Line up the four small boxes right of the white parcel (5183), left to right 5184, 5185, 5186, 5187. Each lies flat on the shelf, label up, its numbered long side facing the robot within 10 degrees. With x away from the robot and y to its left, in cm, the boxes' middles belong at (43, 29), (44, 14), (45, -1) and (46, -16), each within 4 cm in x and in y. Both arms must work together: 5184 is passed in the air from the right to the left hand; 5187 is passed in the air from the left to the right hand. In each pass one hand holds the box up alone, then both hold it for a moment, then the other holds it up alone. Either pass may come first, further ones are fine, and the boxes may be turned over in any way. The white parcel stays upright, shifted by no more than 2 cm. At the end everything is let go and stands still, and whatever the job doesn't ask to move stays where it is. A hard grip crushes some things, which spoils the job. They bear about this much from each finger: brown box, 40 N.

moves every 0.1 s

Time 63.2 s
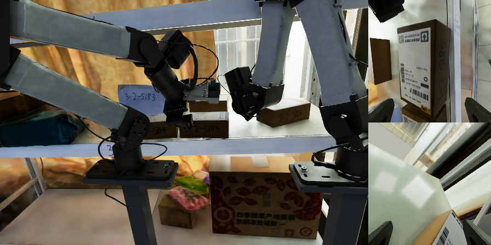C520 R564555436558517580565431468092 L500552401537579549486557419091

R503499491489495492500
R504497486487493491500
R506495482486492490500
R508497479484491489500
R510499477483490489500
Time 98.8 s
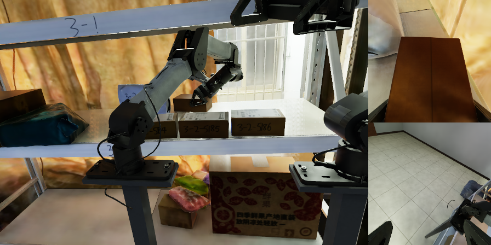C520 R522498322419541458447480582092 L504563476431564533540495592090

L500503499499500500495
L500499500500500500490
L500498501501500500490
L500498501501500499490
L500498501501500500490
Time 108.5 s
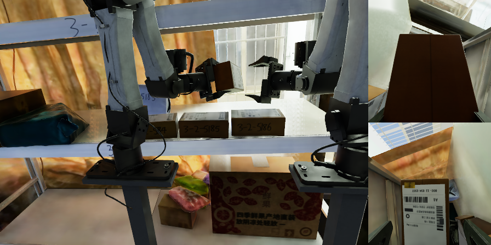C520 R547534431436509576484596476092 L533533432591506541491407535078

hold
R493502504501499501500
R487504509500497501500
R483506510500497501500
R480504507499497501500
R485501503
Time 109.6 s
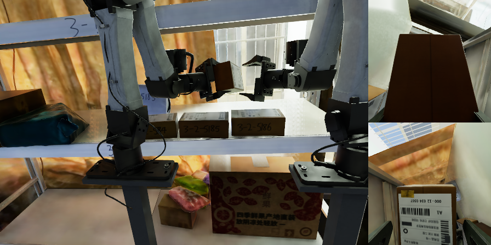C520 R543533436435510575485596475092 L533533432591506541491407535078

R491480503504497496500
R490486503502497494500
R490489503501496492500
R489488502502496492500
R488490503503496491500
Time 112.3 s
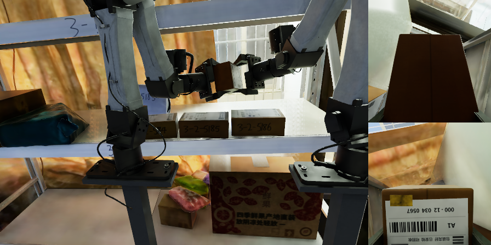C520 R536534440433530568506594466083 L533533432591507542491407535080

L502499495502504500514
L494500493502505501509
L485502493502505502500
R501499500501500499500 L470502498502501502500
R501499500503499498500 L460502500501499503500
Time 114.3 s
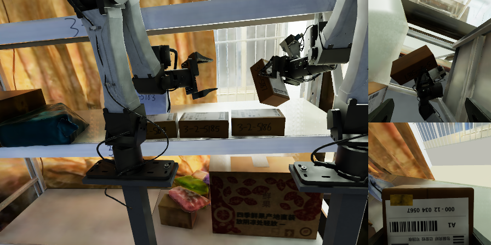C520 R568536442448529581585531543083 L522528433591505540491405531091

R519499492524489459500
R514499491523488458500
R510499491523487458500
R508497491522486457500
R509499491521487457500
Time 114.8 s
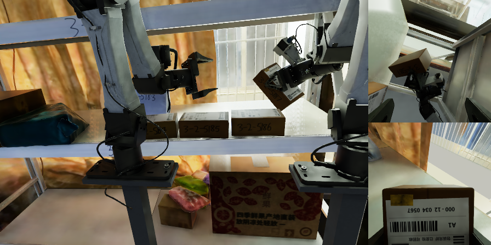C520 R572540439450536579578478559083 L522528433591505540491405531091

R511499492520488457500
R513500494520488457500
R514501494519488457500
R514502495518488457500
R514502496517488457500
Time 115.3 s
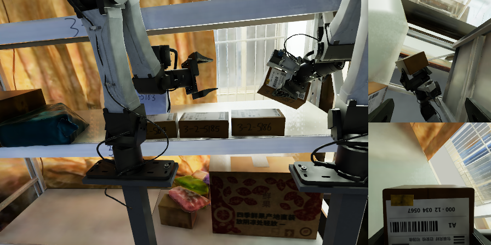C520 R575543437456543579543433561083 L522528433591505540491405531091

R515503497517487456500
R516504497515487456500
R516505496513487456500
R516507488506489462500
R516507481500491468500
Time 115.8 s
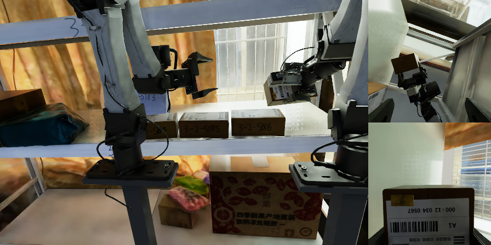C520 R579549434465555575494418557083 L522528433591505540491405531091

R516506468491498481500
R517504460486505491500
R515502460484511501500
R510502462482515506500
R506504467482516509500
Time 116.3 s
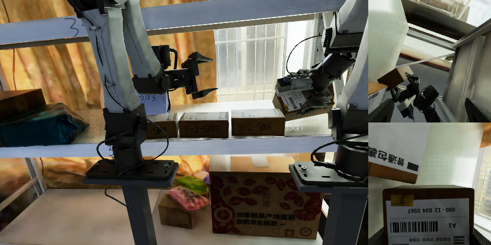C520 R580554417470575559491436576083 L522528433591505540491405531091

R504502473483518510500
R505500479485518509500
R504499481486517509500
R505499482487516508500
R505499483488516508500
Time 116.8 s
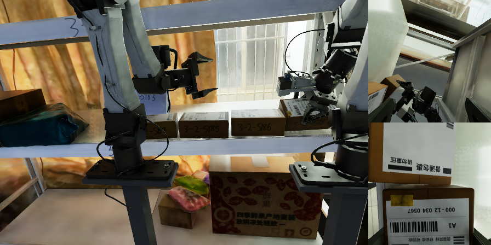C520 R579559403469586541512461591083 L522528433591505540491405531091

R502502488492512505500
R499506493495509504500
R499505495497507502500
R499504496498506502500
R500504496498505502514
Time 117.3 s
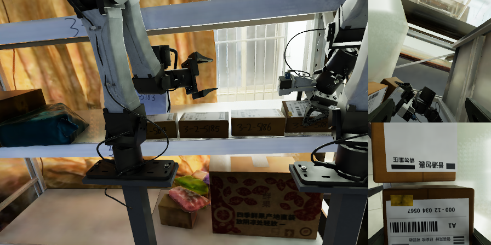C520 R579559402470587539519466592084 L522528433591505540491405531091

R499504495498504502510
R499504495498503502506
R499504495498503502500
R499504495498503502500
R499503496499502502500
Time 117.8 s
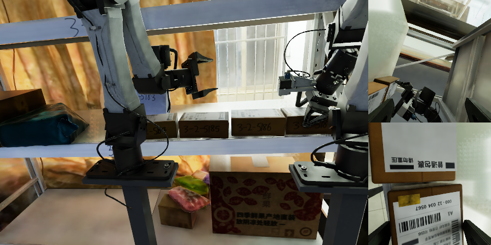C520 R579559402470587539520466592092 L522528433591505540491405531091

R498503496
R498502496
R498502497
R499502497
R499501498
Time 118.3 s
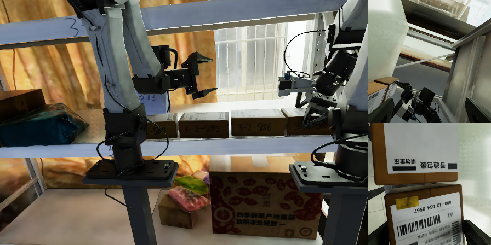C520 R579560401469587539521466592092 L522528433591505540491405531091

hold
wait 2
R499491499
R497482498502499501500
R491479496504497504500
R488477501507495506500
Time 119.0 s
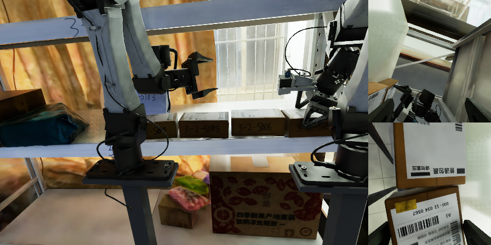C520 R576558397466587536522470593092 L522528433591505540491405531091

R481478500508496510500
R476480498508496514500
R477482488509502514500
R480486479509508514500
R491482483508512510500
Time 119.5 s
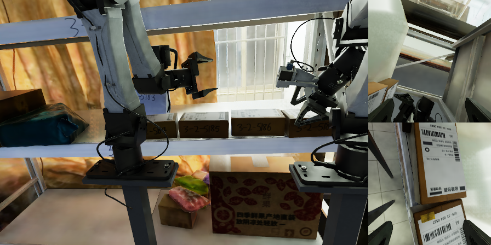C520 R569553391456578545530466589092 L522528433591505540491405531091

R500478491506513508500
R503483498504509505500
R501489502503504503500
R500493504
R500494503
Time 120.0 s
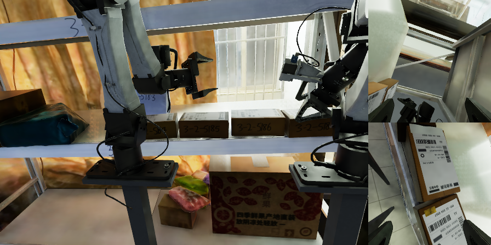C520 R569550389456574551540465585092 L522528433591505540491405531091

R500494503
R500494503
R500494503
R501495503
R501495503
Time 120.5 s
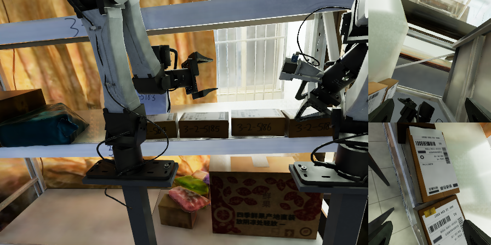C520 R569549389456573552540465584092 L522528433591505540491405531091

R502495503
R502496502
R501497502
hold
hold
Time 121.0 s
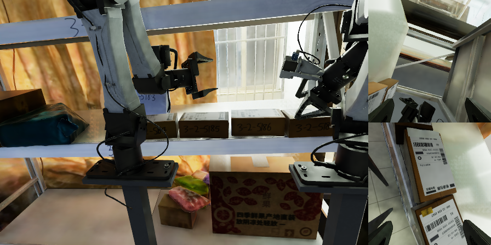C520 R570548390456573553540464584092 L522528433591505540491405531091

hold
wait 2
R514510498496508492500
R528519496493516484500
R536526497494521477500
R538533498495522474500
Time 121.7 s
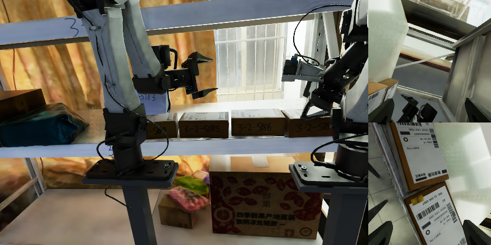C520 R576550391474577558544456578092 L522528433591505540491405531091

R525532498497516480500
R515526499499510486500
R511519502503507496500
R511514505508507502500
R509511506510506507500
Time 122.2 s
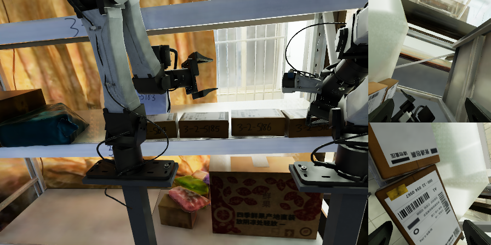C520 R582555395491574567546444568092 L522528433591505540491405531091

R504509507512503510500
R502508507512502510500
R501509506511501510500
R501511504508501509500
R502512503507501508500
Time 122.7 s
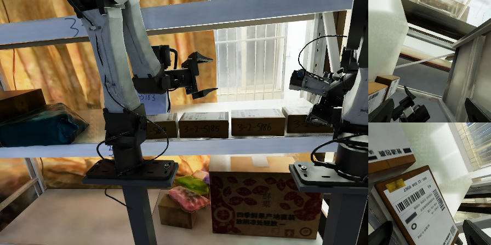C520 R586554400489558580553435554092 L522528433591505540491405531091

R502512500503502504500
R502513497500502502500
R504512493495504497500
R507512490491506494500
R505509486484505490500
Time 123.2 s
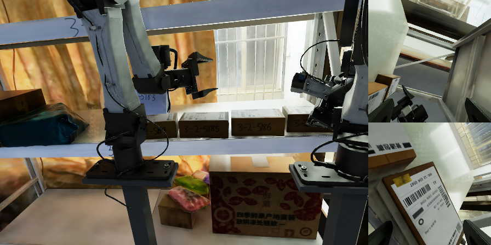C520 R587556399490559580556437554092 L522528433591505540491405531091

R504500485481504486500
R501493487482500485500
R499493487483499485500
R499493487488500488500
R502491487493502491500
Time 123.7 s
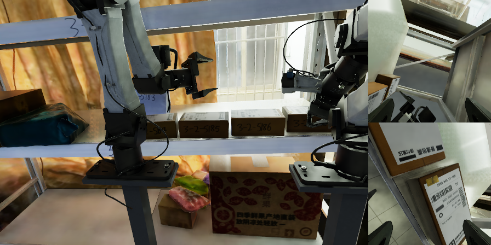C520 R581554392492578562546448572092 L522528433591505540491405531091

R503488485497503494500
R500486485498502495500
R500489491500501496500
R503494497500502496500
R505499499500502497500
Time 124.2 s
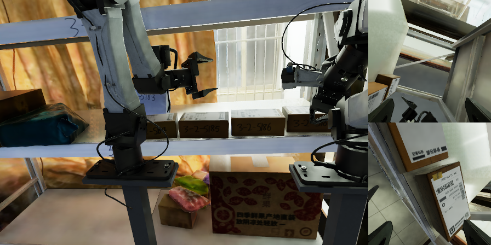C520 R580550387495580559545449573092 L522528433591505540491405531091

R505500500500502497500
R504500500500502497500
R504500500500502497500
R504500500
R503501500
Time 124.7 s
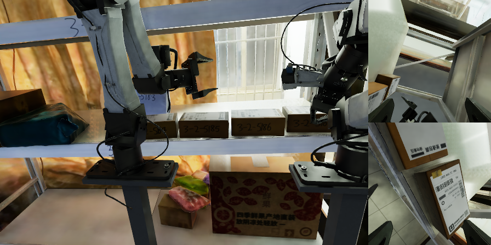C520 R581550387498580559545448572092 L522528433591505540491405531091

hold
hold
hold
hold
hold
hold
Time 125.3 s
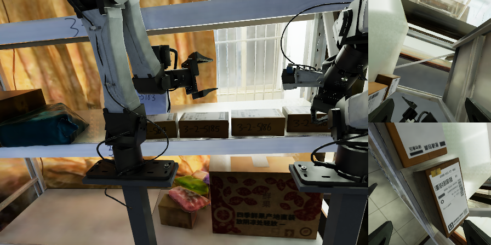C520 R581550387499580559545447572092 L522528433591505540491405531091

hold
hold
hold
hold
hold
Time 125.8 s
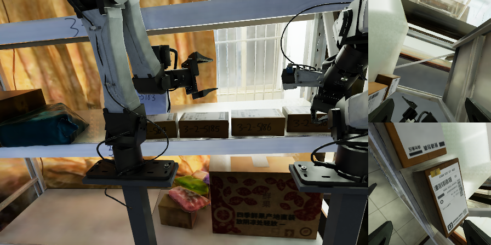C520 R581550387499580560545447572092 L522528433591505540491405531091

hold
hold
hold
hold
hold
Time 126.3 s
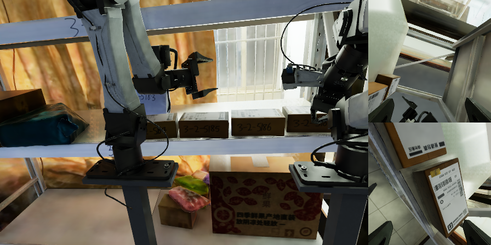C520 R581550387499580560545447572092 L522528433591505540491405531091

done
